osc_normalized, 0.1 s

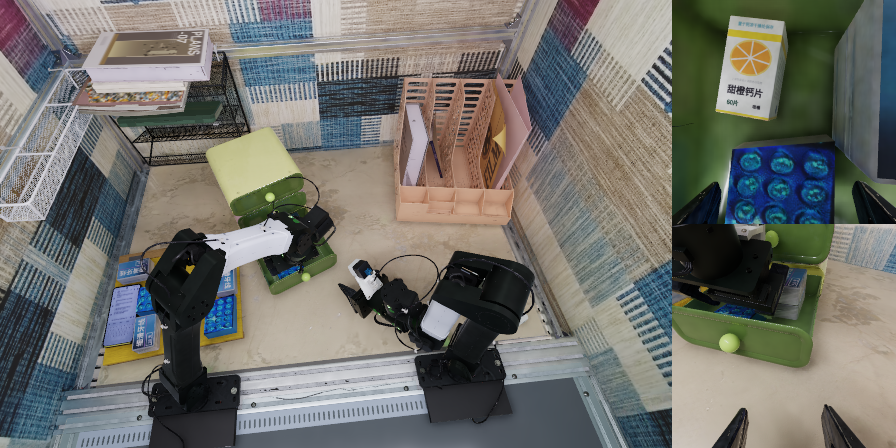R 224 -75 67, 73 60 -33, 64 -77 0, 49. L 316 86 46, 34 24 -91, 42 -91 -8, 90. Camera -150 -21 901, 55 -3 -84, -10 -100 -2

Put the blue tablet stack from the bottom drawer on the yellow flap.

[0.000, 0.000, 0.000, 0.000, 0.000, 0.000, -0.10, -0.004, 0.003, -0.007, 0.008, 0.007, -0.005, -0.98]
